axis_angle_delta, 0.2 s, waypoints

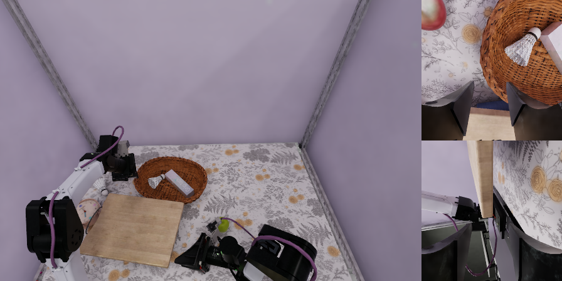R 148 42 85, 27 94 -21, -4 -21 -98, 51. L 474 285 125, 52 -11 -85, 6 -98 16, 45. Camera -75 -62 885, 71 0 -71, -2 -100 -1

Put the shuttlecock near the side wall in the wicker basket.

right position: 0.0 0.0 0.0; rotation: 0.20 0.89 -0.41 0.4; gripper: 5.0
left position: -0.4 1.8 -1.1; rotation: 0.32 0.61 0.73 3.7; gripper: 4.4
